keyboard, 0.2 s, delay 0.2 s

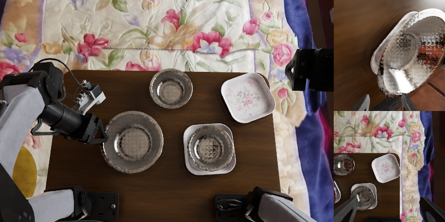R 282 433 204, -2 89 45, 100 3 -2, 92. L -180 666 117, 44 87 -20, 85 -48 -23, 46. Camera 747, 1 96 27, 100 -1 0

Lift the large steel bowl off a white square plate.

L> d4 f7 s1 x1
